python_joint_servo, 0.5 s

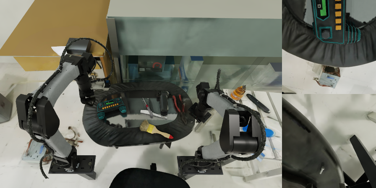R joints -2 84 47 -52 0 46, 228 -318 45, 1 0 -100, -74 -67 -1, 29. L joints -14 97 87 -80 -1 60, 293 239 163, 0 1 -100, -96 -29 -1, 93. Camera -163 -11 872, 56 -1 -83, 0 -100 1
right.servo_j([-0.030, 1.467, 0.824, -0.915, 0.002, 0.807])
right.gripper.move(0.029)
left.servo_j([-0.245, 1.685, 1.518, -1.404, -0.009, 1.038])
left.gripper.move(0.093)

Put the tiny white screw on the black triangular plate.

right.servo_j([-0.017, 1.475, 0.827, -0.919, 0.004, 0.811])
right.gripper.move(0.028)
left.servo_j([-0.249, 1.693, 1.517, -1.402, -0.010, 1.043])
